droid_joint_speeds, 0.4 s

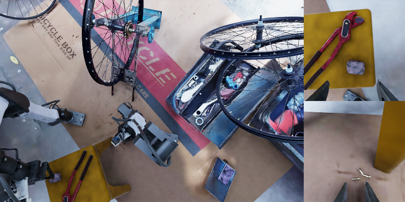R joints 62 73 16 -30 -54 -86, -60 -86 23, -71 40 -58, 50 87 -2, 24. L joints -143 85 114 -93 3 8, -236 98 333, -38 -23 -90, -48 88 -2, 74. Camera 24 -340 1013, 16 15 -98, 22 -97 -11

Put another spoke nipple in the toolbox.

[0.13, 0.23, 0.01, 0.24, 0.01, 0.00, 0.73, 0.00, 0.00, 0.00, 0.00, 0.00, 0.00, 0.19]
